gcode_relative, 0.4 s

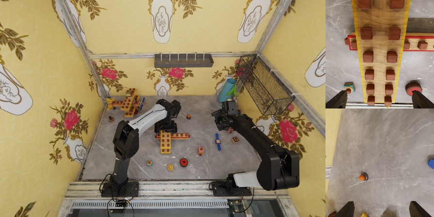R 361 -273 170, 59 3 -81, -73 -40 -55, 64. L 285 51 144, -2 1 -100, 0 -100 -1, 79. Camera -141 58 882, 65 1 -76, 0 -100 -2

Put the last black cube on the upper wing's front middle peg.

T1 G91 G1 X-14.8 Y-34.3 Z-26.6 A-6.7 B5.8 C-5.4 S63.3
T2 G91 G1 X0.5 Y-0.4 Z0.3 A0.0 B0.0 C0.0 S78.8
